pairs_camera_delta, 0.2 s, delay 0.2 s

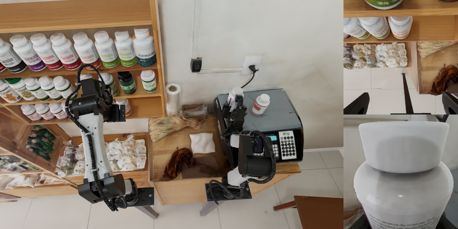R 329 -59 973, 23 -71 67, 97 16 -16, 68. L -252 6 781, 2 13 99, 100 -6 -1, 94. Camera 848, -3 -55 -83

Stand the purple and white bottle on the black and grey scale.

R: position x=+18 y=-14 z=+2 rotation rx=+5.5 ry=-0.7 rz=-1.7 grip=-10 | L: position x=+0 y=+0 z=+0
